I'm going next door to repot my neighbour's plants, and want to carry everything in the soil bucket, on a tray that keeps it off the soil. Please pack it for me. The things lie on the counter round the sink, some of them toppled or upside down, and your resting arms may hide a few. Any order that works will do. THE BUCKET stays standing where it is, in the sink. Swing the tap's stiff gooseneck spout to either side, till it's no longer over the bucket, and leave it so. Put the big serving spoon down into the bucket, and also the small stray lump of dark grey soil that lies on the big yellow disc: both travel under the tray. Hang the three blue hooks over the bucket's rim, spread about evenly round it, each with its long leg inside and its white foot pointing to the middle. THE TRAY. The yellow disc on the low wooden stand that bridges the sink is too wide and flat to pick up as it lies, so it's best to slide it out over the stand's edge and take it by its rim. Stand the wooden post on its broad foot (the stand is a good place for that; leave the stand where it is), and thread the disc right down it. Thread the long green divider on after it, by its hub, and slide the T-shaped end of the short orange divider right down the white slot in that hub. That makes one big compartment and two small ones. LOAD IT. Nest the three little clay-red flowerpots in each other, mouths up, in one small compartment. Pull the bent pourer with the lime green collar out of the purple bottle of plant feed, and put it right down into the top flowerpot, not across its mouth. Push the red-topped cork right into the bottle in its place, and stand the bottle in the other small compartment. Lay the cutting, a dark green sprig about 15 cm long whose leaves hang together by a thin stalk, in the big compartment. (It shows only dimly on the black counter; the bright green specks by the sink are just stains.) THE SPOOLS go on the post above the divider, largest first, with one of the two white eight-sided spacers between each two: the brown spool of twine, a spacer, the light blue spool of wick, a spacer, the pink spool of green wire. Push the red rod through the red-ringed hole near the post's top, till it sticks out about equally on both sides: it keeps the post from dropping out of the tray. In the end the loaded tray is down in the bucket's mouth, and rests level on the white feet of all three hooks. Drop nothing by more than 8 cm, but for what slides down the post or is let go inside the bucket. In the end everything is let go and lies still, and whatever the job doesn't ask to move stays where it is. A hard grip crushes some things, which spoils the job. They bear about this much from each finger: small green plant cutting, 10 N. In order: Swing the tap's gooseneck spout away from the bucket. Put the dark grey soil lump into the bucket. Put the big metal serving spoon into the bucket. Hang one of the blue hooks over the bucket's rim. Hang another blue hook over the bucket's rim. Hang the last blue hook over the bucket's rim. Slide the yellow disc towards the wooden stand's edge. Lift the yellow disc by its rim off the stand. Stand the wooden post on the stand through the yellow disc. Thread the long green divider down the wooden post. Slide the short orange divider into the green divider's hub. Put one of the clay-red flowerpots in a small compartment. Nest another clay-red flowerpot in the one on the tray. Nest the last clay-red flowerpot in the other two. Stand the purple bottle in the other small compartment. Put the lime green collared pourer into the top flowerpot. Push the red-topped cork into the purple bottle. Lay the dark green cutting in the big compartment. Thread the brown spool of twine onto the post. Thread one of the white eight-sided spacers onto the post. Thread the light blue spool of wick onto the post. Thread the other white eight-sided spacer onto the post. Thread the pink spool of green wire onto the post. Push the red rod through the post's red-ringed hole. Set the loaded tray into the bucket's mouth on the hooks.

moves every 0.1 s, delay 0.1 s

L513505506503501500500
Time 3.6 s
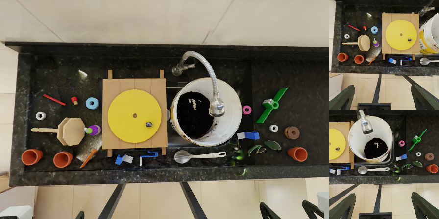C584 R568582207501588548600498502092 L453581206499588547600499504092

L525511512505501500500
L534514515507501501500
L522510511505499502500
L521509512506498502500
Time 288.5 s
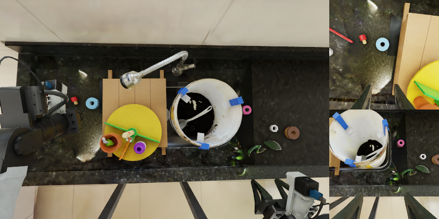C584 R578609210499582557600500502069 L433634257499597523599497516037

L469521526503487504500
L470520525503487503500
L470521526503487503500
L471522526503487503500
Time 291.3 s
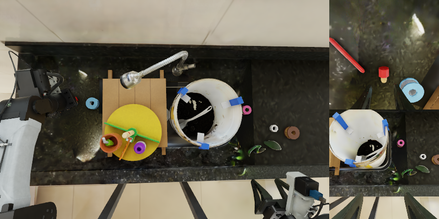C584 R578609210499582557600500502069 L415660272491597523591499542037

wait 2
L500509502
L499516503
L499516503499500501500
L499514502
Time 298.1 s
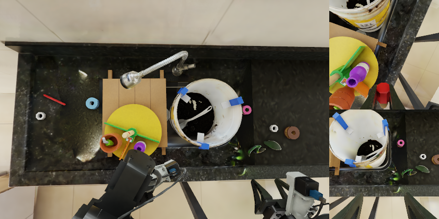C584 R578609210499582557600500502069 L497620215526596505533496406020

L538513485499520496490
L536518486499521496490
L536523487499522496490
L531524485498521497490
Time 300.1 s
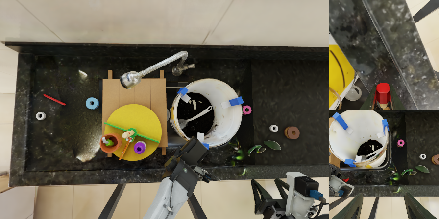C584 R578609210499582557600500502069 L529665211523596486455498411020

L512509495498505496490
L511508494498504496490
L511505493498504496490
L511505494498504496490
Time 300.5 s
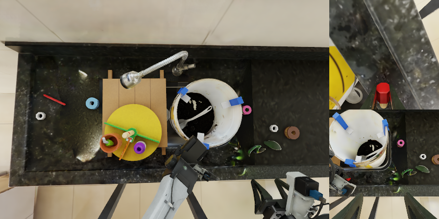C584 R578609210499582557600500502069 L530667212524596487455499411020

L511508494498504497490
L511510494498504496490
L511508494498504496490
L510504493498504497490
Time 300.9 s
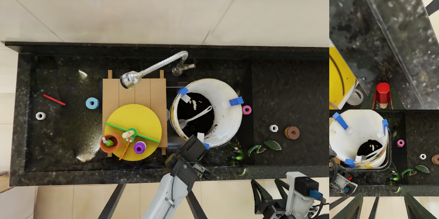C584 R578609210499582557600500502069 L531669213525596487454500411020

L509502492497504497490
L509502492497504497490
L510501492498504497490
L510500492498504497490
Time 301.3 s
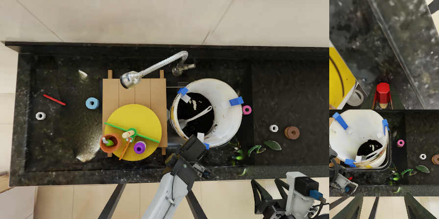C584 R578609210499582557600500502069 L531670212525596487454499411020

L509500493498503497490
L507499496499502497490
L504499499
L503499501
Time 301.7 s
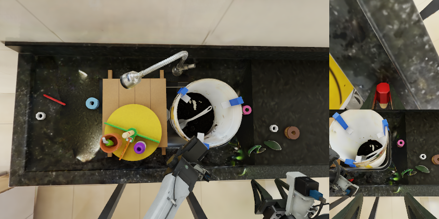C584 R578609210499582557600500502069 L533670211527595484452499412020

hold
hold
hold
hold
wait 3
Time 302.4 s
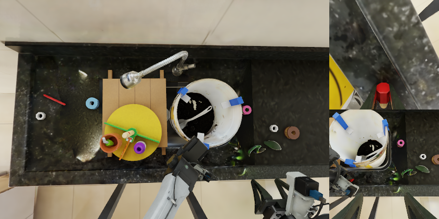C584 R578609210499582557600500502069 L533670210527595484451499413020

L500499501500500500514
L500499501500500501510
L500499501500500501508
hold
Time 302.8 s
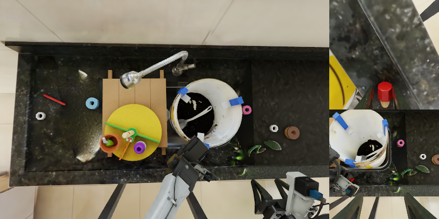C584 R578609210499582557600500502069 L534670211528595485451500413030

L498501499
L498501499
L498501499
L498501499
hold
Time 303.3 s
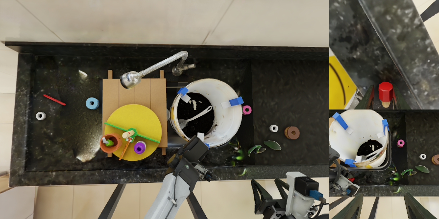C584 R578609210499582557600500502069 L534670211528595485451500413030

hold
R510500497 L495488506502499500500
R520500494 L491474511504498500500
R527500493 L488462518506497499500
R531499493 L494448516509498502500
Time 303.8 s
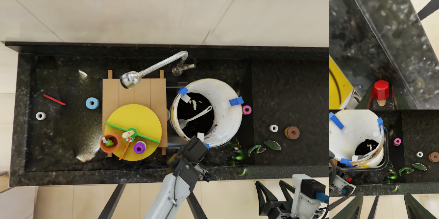C584 R584610207501583556600500498069 L531670210523596483451496413030

R535496494501496499500 L500436515512498505500
R524493498503495498500 L504444515513499503500
R510493502503494498500 L504459512513498508500
R501493504503494499500 L500474505511498515500
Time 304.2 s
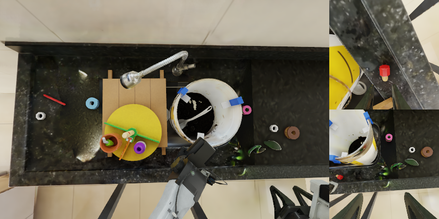C584 R593611204501583555600500498069 L530657212515598489451498413030

R500494504502496500500 L501478506512497518508
R500495503502497500500 L502485507514496519508
R500496503 L504497504514495521500
R501496503 L506503503515495521500
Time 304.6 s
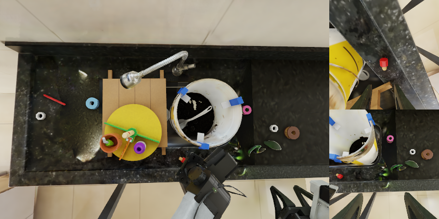C584 R593610204500583556600500501069 L532651210495600499450497414037

R501496503 L508511503514496516500
R500497502 L505514504511496511500
L501512505508496508500
L499509506506496506500
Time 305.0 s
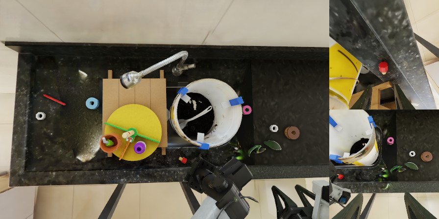C584 R593609205499582557600500502069 L535656209480598508450497414037

L500507504505497504500
L499506504504497503500
L498505504503497502500
L497506505503497501500
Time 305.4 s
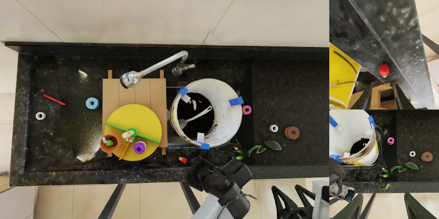C584 R593609205499582557600500502069 L536658209477597511451498413037

L496507506503497500500
L495507504502497501500
L493504502501497501500
L494501503501497501500
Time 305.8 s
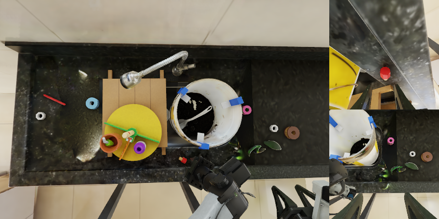C584 R593609205499582557600500502069 L536660209477597511451498413037

L494500503501497501500
L495499503501497500500
L496499504502497500500
L495499503
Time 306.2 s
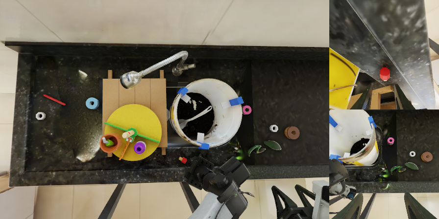C584 R593609205499582557600500502069 L535661209476596511451498413037

L498496503
L499495502
L500495502
L500495502
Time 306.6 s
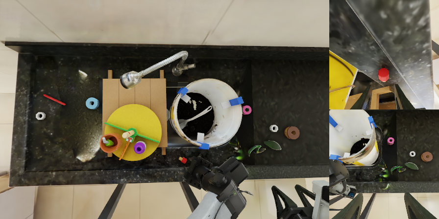C584 R593609205499582557600500502069 L534662209474596511452498412037

L501494502
L501494502
L501494502
L501494502
L501495502
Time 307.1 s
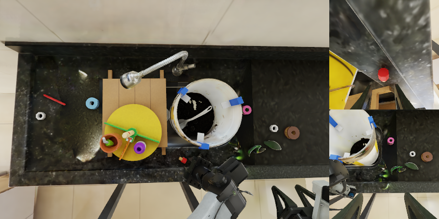C584 R593609205499582557600500502069 L534661209475596512452498412037

L501497501
hold
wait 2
L496507502500499500500
L494513503500497500500
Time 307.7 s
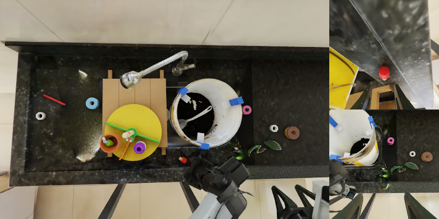C584 R593609205499582557600500502069 L535661210476596512452500412037

L490517502499497501500
L490517501499498501500
L492515499
L494511498
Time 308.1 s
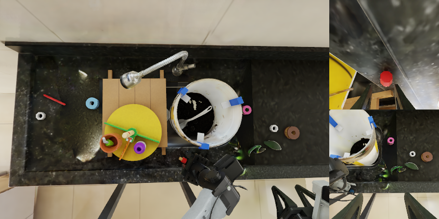C584 R593609205499582557600500502069 L533666211476596512455500411037

L496509498
L496509499
L496510499
L495511499
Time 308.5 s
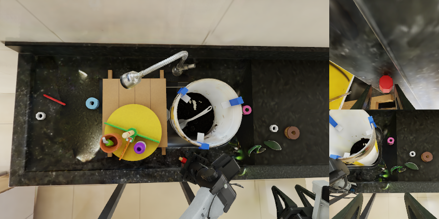C584 R593609205499582557600500502069 L532668211477596512455501411037

L495509498
L496507497
L497505498
L497505498
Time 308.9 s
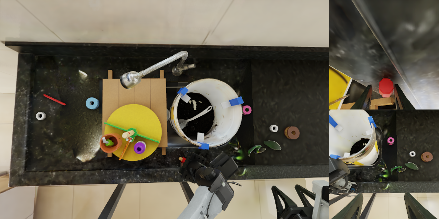C584 R593609205499582557600500502069 L532669211476596512455500411037

L497505498
L497505498
L498504497
L499503497
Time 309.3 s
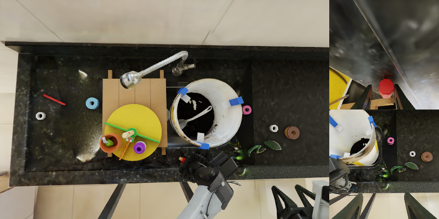C584 R593609205499582557600500502069 L531670212476596512456501410037

L499503497
L499503497
L499503497
L500502497
L500502498
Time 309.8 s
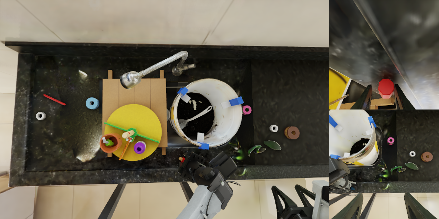C584 R593609205499582557600500502069 L531670212475596513455501411037

L501502498
L501502498
L501501498
L501502498
L501501499
L501502499
L501502499
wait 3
L500501499499499500463
L500501499499499500463
L500501501501499501481
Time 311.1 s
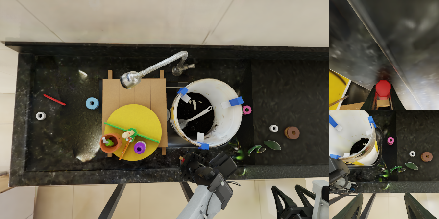C584 R593609205499582557600500502069 L531670211477597511455500411020

L499500502501500501481
L499500503502499501481
L499500503
L499500503
L499500502
L499500502
L500500502
hold
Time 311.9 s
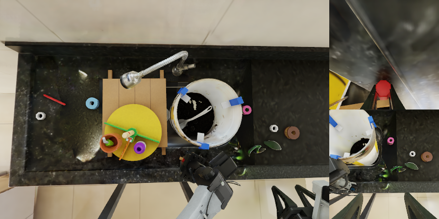C584 R593609205499582557600500502069 L531670211476596512456500410020

hold
hold
hold
hold
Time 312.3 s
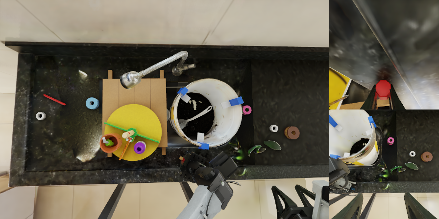C584 R593609205499582557600500502069 L531670212476596512456501410020

hold
L499502499
hold
hold
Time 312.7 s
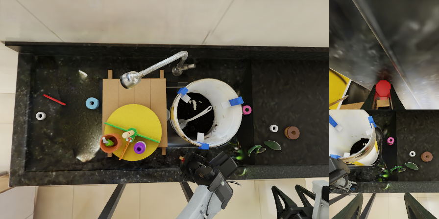C584 R593609205499582557600500502069 L531670212476596512456500410020

hold
L503484502500500498490
L506468504501500496490
L502461506502497490490
L496461508504493483490
L486457508504490479490
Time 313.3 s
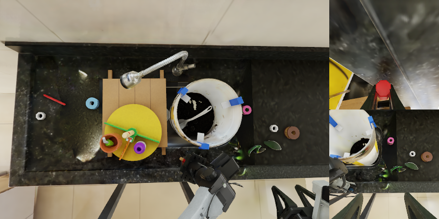C584 R593609205499582557600500502069 L531666212480597513457503410020

L481454508504488476490
L482456506504487475490
L483461503502488476490
L484464501501488476490
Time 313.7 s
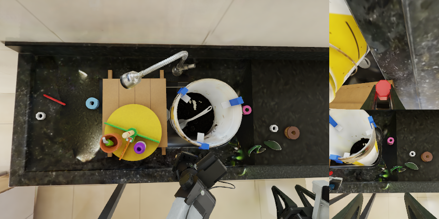C584 R593609205499582557600500502069 L524655217501598518473518405020

L484465501502489475490
L483464501502489475490
L483463500502489475490
L484463500502489474490
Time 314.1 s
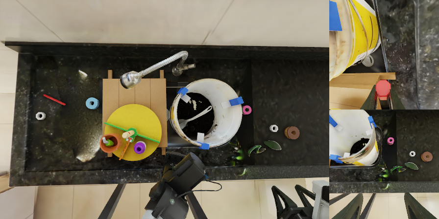C584 R593609205499582557600500502069 L518647220521595524491526404020

L484465500502489474490
L484465499502489474490
L484465499502490474490
L484465498502490474490
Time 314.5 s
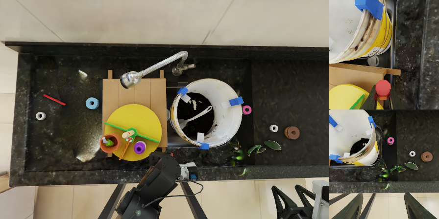C584 R593609205499582557600500502069 L511639223540586532511530405020

L484465498502490474490
L484466498502491475490
L484466498502491474490
L484467497503491474490
